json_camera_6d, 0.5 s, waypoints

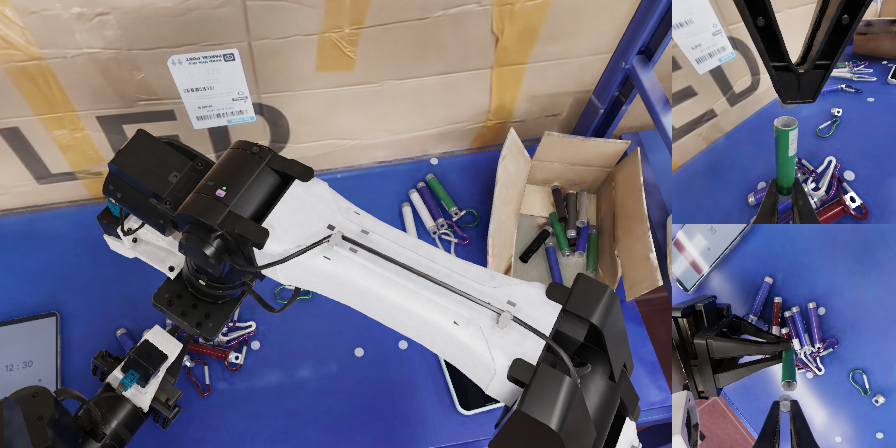R -136 84 644, -31 44 84, 47 -70 54, 9. L -168 120 708, 51 -67 55, 79 61 0, 11. Camera 748, 0 -48 -88
{"right": {"position": [-0.136, 0.084, 0.644], "rotation": [-0.829, -0.559, -0.011, 0.467, -0.703, 0.536], "gripper": 0.009}, "left": {"position": [-0.168, 0.120, 0.708], "rotation": [0.335, -0.432, -0.838, 0.793, 0.609, 0.003], "gripper": 0.011}}

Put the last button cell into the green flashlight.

{"right": {"position": [-0.135, 0.097, 0.671], "rotation": [-0.840, -0.540, 0.054, 0.481, -0.694, 0.536], "gripper": 0.002}, "left": {"position": [-0.168, 0.120, 0.708], "rotation": [0.334, -0.432, -0.837, 0.794, 0.609, 0.003], "gripper": 0.000}}
